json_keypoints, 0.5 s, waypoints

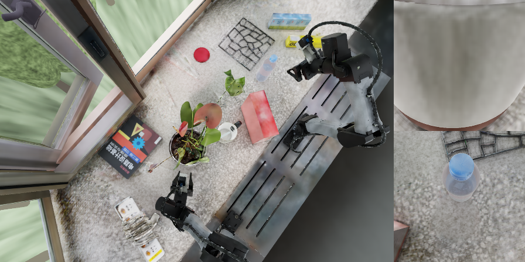R 226 -401 314, 51 -14 -85, -26 -97 0, 92. L 313 223 78, 46 -79 -41, -86 -51 1, 51. Camera 273 191 1168, 11 -15 -98, -78 -63 0
{"right": {"points": [164.7, -384.7, 416.0, 240.6, -347.3, 314.1, 211.5, -455.6, 314.3]}, "left": {"points": [258.2, 317.9, 127.5, 282.5, 205.4, 78.6, 343.3, 241.0, 77.6]}}

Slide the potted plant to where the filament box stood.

{"right": {"points": [165.0, -384.6, 415.4, 240.7, -346.8, 313.2, 211.2, -456.0, 313.6]}, "left": {"points": [281.3, 287.8, 127.3, 286.6, 164.7, 78.4, 384.2, 221.2, 76.8]}}
